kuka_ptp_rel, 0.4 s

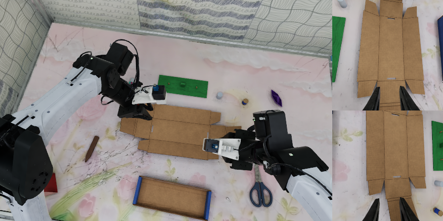R joints 17 90 58 -35 -22 -72, 317 -135 100, 23 47 -85, 96 0 26, 29. L joints -15 121 98 -60 36 68, 387 96 99, -10 -61 -79, -99 -3 15, 30. Camera 150 12 767, 35 4 -94, 15 -99 1

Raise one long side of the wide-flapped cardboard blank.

R: PTP_REL {A1 0.07, A2 -0.01, A3 -0.05, A4 0.06, A5 0.12, A6 0.00}
R: GRIP(29.8)
L: PTP_REL {A1 -0.06, A2 0.11, A3 0.21, A4 -0.21, A5 -0.04, A6 0.12}
L: GRIP(30.2)
